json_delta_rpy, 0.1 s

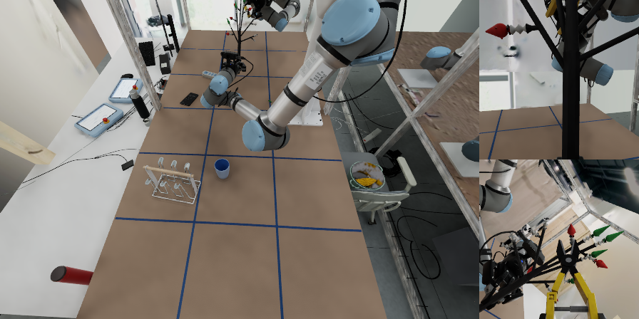R 379 -168 542, 47 88 -4, 54 -25 80, 51. L 421 18 369, -26 -95 -17, -96 26 0, 15. Camera 373 1108 1006, 2 -57 -82, -100 -4 0

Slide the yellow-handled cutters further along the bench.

{"right": {"rotation": {"roll": 0.0, "pitch": 0.2, "yaw": -0.1}, "grip": 0.57}, "left": {"grip": 0.00}}
